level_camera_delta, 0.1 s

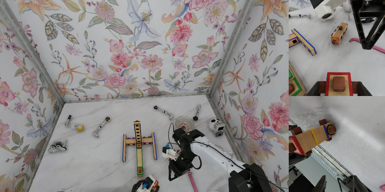R 117 767 216, -38 85 -37, 75 52 42, 38. L 20 780 189, 62 38 68, 74 -1 -67, 53. Camera 866, -2 72 70, 100 2 0

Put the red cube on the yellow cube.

R500500500500500500499 L503497499499501501459
